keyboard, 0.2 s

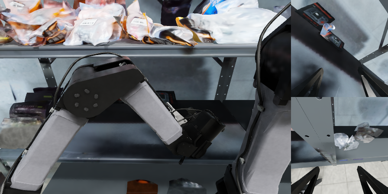R 456 213 277, 12 56 82, 99 -5 -12, 92. L 122 347 481, -6 15 99, 75 -65 14, 86. Camera 434, -1 46 89, 100 2 0

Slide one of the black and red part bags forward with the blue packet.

L> d23 f3 w13 i1 q1 j5 x4
